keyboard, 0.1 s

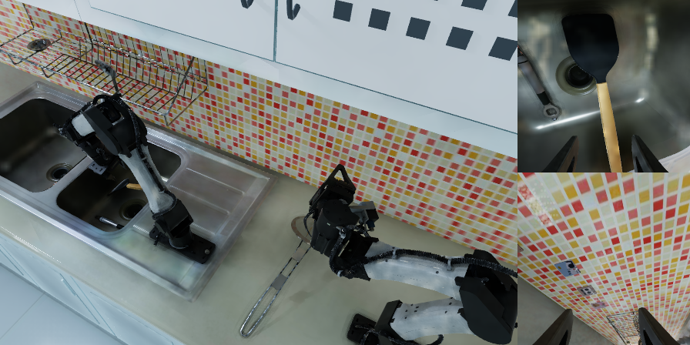R 180 697 617, 23 -4 97, -29 95 11, 59. L -471 978 883, 20 96 19, 54 -27 80, 49. Camera 994, 0 74 67, 100 0 0

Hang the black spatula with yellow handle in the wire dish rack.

L> d1 f4 k1 q1 x1
